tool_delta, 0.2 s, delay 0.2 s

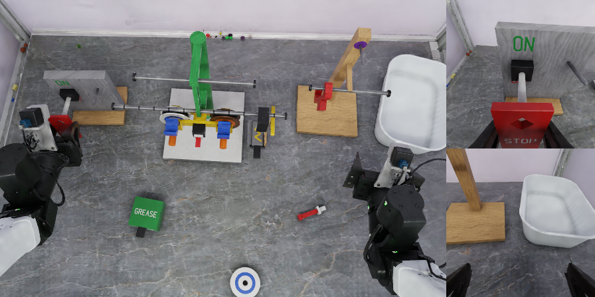R 337 719 222, 23 38 89, 97 -8 -22, 92. L -349 706 298, 1 39 92, 100 -6 1, 44. Camera 817, 0 94 33, 100 0 0

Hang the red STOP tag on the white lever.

R500500500 L500500501500500500493
